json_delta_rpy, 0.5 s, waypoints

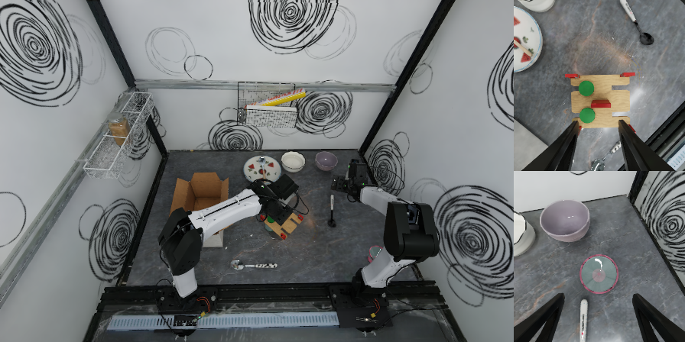R 440 -353 100, 68 -19 -71, -26 -96 1, 90. L 259 -27 158, 30 -30 -91, -72 -70 -1, 55. Camera -138 82 884, 64 -3 -77, -2 -100 2

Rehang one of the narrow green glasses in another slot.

{"right": {"position": {"x": 0.1, "y": 0.1, "z": 0.1}, "grip": 1.00}, "left": {"position": {"x": 7.1, "y": 30.1, "z": -13.8}, "rotation": {"roll": 14.6, "pitch": 14.5, "yaw": -1.6}, "grip": 0.54}}
